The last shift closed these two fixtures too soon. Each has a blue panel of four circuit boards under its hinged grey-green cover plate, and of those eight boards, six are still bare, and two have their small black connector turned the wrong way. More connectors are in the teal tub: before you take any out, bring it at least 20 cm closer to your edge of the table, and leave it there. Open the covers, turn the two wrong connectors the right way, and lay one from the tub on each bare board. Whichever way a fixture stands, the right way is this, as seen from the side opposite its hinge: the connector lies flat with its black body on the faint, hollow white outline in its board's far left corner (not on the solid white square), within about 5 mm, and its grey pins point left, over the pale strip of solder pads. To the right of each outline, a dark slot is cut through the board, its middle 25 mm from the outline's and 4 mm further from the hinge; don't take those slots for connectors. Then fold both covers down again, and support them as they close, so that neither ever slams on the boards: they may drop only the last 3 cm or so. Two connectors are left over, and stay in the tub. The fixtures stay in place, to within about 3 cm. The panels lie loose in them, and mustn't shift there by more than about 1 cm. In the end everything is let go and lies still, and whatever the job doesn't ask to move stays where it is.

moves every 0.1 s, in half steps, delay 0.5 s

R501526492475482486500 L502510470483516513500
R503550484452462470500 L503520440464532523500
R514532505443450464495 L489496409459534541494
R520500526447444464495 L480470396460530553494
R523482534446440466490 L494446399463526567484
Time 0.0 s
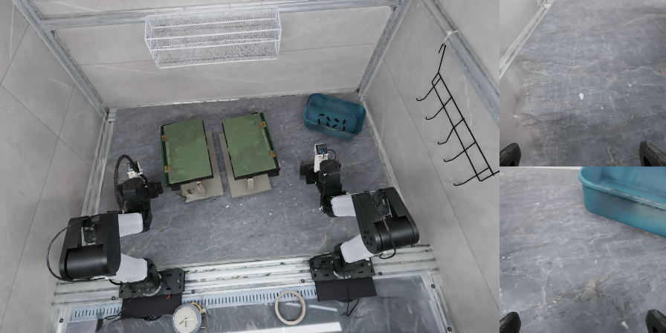C562 R553724377484550585599504516090 L398724366462552576592510539091

R526490526442438466493 L507440404462524579487
R525504516436436467489 L542438419467526586480
R527506510434434471492 L567436431475528590487
R527502508438436475489 L580438446485526587483
R528496506442436477493 L577434458496520582489
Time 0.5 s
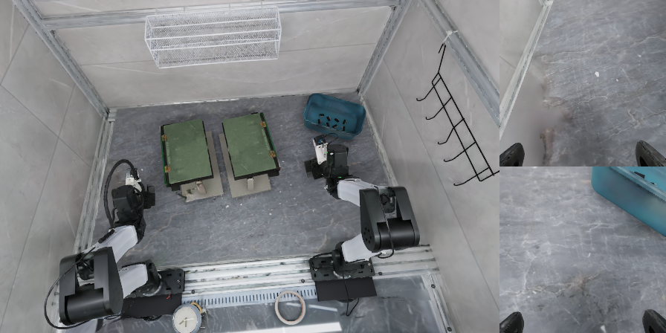C562 R559724384480571567593492536083 L397717353459553575590535525080

R526500500445438482490 L588440475504520577481
R524500498447440484494 L605434488513522569487
R524506498453444486493 L622448501513522565483
R524506500457448489500 L633458514514522559490
R522510500467458489500 L639472523514518549493
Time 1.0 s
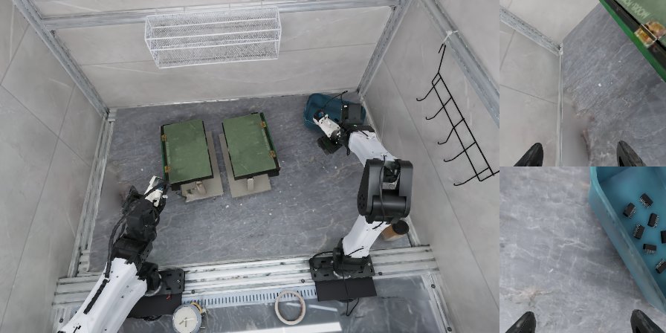C562 R568718397479590537573489567065 L420702343461533586565576500051

R520510502473466492500 L640478529513518539500
R515512491479476492500 L596480533514508523500
R513510489482482495500 L553478538513500511500
R508514475482490497500 L514476531514494501500
R506512472484494499500 L498478524510492497500
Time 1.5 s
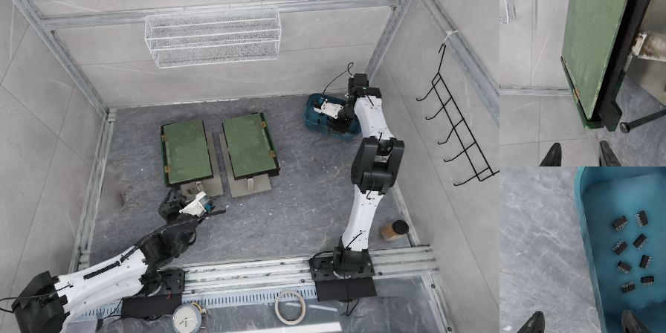C562 R576715408481597516548495587056 L449705341475521595519597483028

R506514470484496499500 L499476516508494495500
R506512474486498499500 L499480510506494494500
R506512478488498499500 L501482508506496496500
R506514480488500499500 L502484506506496496500
R505512482490500499500 L502484506506496496500
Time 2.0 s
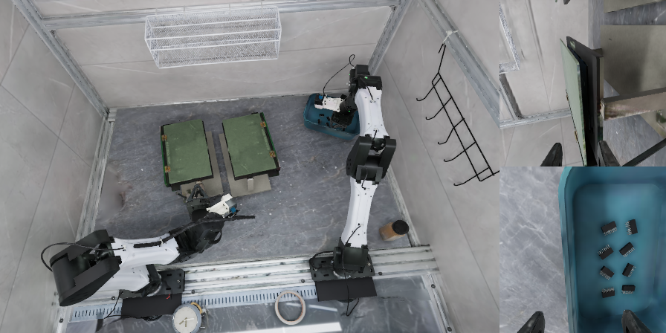C562 R578715411483598511539496592056 L461708345478516596503599484027

R503508488492500499500 L500486506504496496500
R501504492 L500486506504496496500
L500488504
L500492502
hold
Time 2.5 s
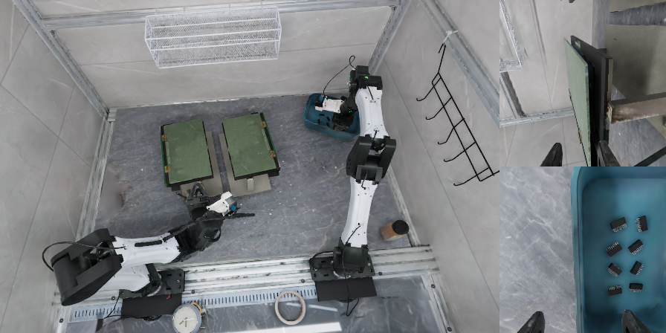C562 R578716409483598507538500592056 L461707346478515596503599486027

hold
hold
R499510512504500500491 L505502516502502496500
R500522524508500501491 L510504531504506494500
R498540530508500501484 L507514539502504496500
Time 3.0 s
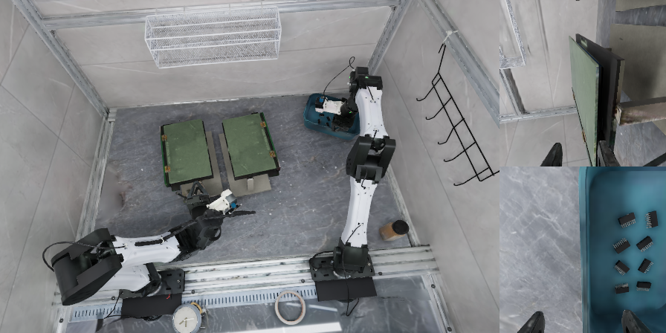C562 R579717408483598505538502592056 L461706347476513596505599488027

R496558532506500500489 L505522537498506498500
R492566527502500500487 L506518527498506500500
R488570521500500500492 L509514519498506498500
R489564513500500500491 L513506511500508498500
R487554507500500500495 L514504507500508498500
R487534509502500500482 L512502503500508498500
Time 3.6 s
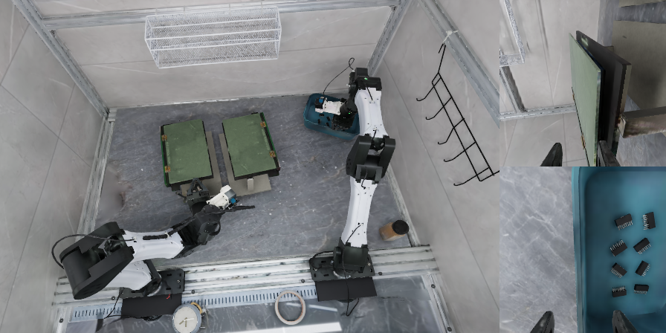C562 R579720410483598507538500592036 L459708352473513596505599488027

R489516513504500500484 L510504503498506498500
R491508511504500500492 L508504501498506498500
R491508509 L508506501498506498500
R491508507 L508506501498506498500
R491508507 L504504500
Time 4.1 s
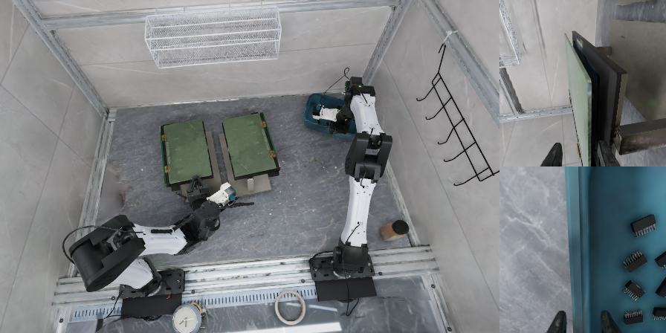C562 R579731410483599504538503592021 L459709354473512596505599488027

R494506506500500500493
R494506504500502502493
R496504500
R495512488494502504500
R495512484492502503500
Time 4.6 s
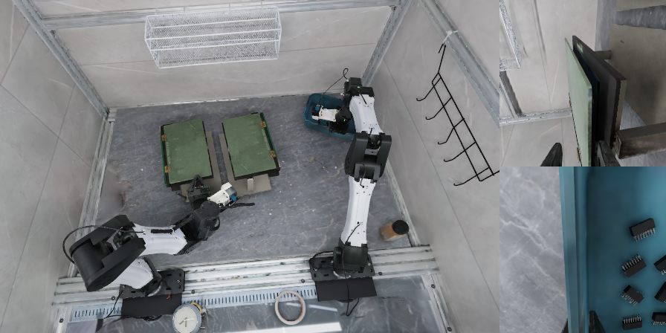C562 R578731411483598505538502593007 L460709354476513596505599488027

R495512484492500503500
R495506484492500503498
R495502486494500504498
R497500488494500504498
R497502488494500504498
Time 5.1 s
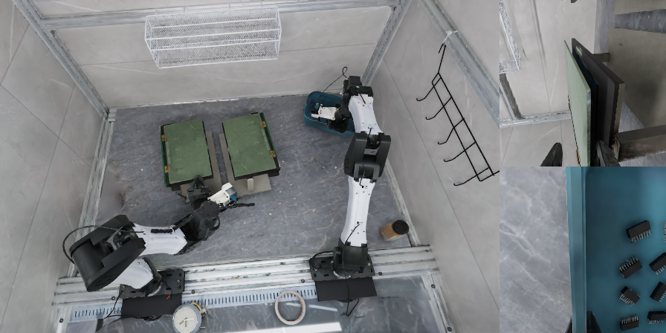C562 R578731414484598509538498593003 L461709354477513596505599488027

R497502488494500504498
R497500488494500504498
R497500488494500504498
R497500488494500504498
R497500488494500504498
R497502490494500502498
R497502490
R497504492
R499504492
R499504492
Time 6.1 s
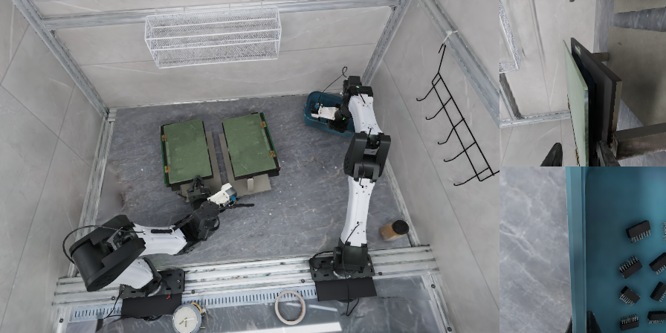C562 R578731414484598509538498593003 L460710354477514596505599487027

R499504492
R499504492
R499504492
R499504492
R498504494
R498504494
R498504494
R495484490500498502498 L502498504
R491466487502496500498 L503498508500502500500
R474440444500492500498 L501498514
R459416405498488502498 L502498520
R447394378500488500498 L504500522500502496500
R444378387508490499498 L508502523500504494500
R449374406518492495498 L510506521501502486500
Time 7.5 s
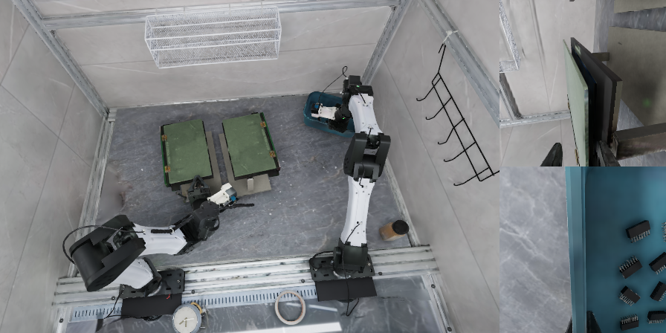C562 R578730413484598508538499593003 L460710354476514596505599487027

R455366426531496492498 L513508519502500478500
R456360441541498493498 L513498517503500466500
R456360448545498493498 L513488517505498458500
R452368448547494494498 L507472517508496446500
R448382444545492493498 L501458514511492437500
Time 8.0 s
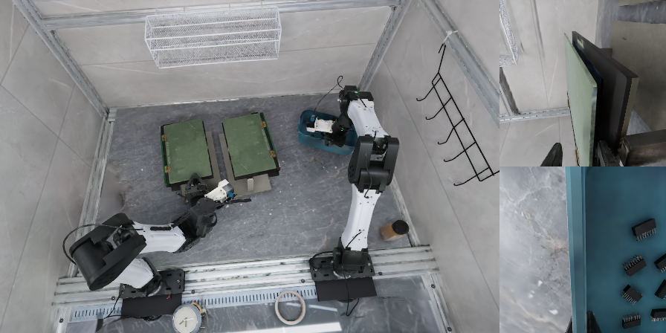C562 R567720383480597486532521592003 L457710357474514596509599488027

R444396440542488495498 L495448510514490427500
R442402439542484495498 L489436509516488419500
R442412439544482497498 L479432506519486411500
R441422437544480499498 L474434502519484409500
R419434430543470509498 L466438499519484405495
